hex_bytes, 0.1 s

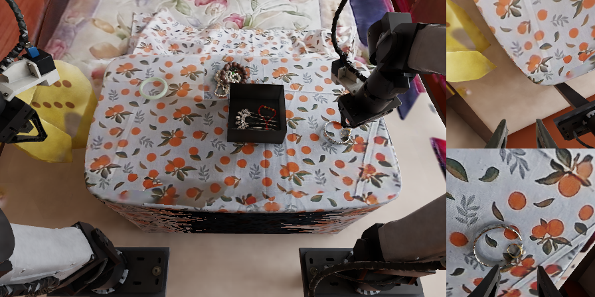R 293 512 342, 8 99 15, 92 -13 37, 40. L -327 403 245, 9 99 13, 86 -1 -51, 32. Camera 565, 0 88 47, 100 0 0

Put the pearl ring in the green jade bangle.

8058077FA7FB7FF809951800800800800800800AA4
